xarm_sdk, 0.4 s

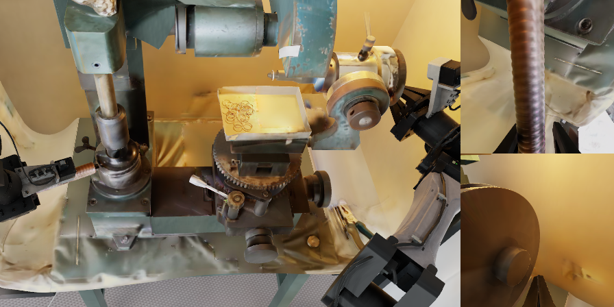R 391 -400 419, 87 50 1, 50 -87 -2, 0. L 316 264 204, 44 -6 -90, -85 -35 -39, 35. Camera -122 -8 907, 59 -14 -79, -9 -99 11
right.set_servo_cartesian([391.0, -400.4, 419.3, -64.4, -88.8, -85.8])
right.set_gripper_position(0)
left.set_servo_cartesian([316.1, 263.8, 203.6, -156.7, -12.0, -72.6])
left.set_gripper_position(327)

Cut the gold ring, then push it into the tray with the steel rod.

right.set_servo_cartesian([390.0, -399.5, 421.2, -48.7, -89.0, -101.6])
left.set_servo_cartesian([266.9, 237.6, 203.8, -158.2, -12.3, -52.4])
left.set_gripper_position(325)
